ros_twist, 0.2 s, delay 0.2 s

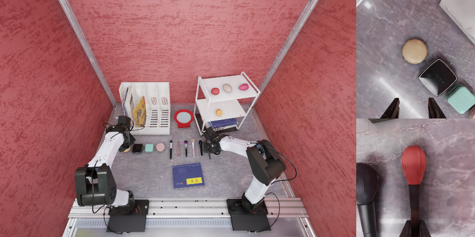R 329 -154 17, 33 0 -94, 0 -100 0, 9. L 300 361 127, 24 25 -94, 72 -69 0, 32. Camera -110 58 884, 63 -1 -78, -1 -100 0

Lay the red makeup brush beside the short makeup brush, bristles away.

right_twist: {linear: {x: 0.001, y: 0.002, z: 0.000}, angular: {x: 0.00, y: 0.00, z: 0.00}}
right_gripper: {position: 0.000}
left_twist: {linear: {x: 0.000, y: 0.000, z: 0.000}, angular: {x: 0.00, y: 0.00, z: 0.00}}
left_gripper: {position: 0.032}
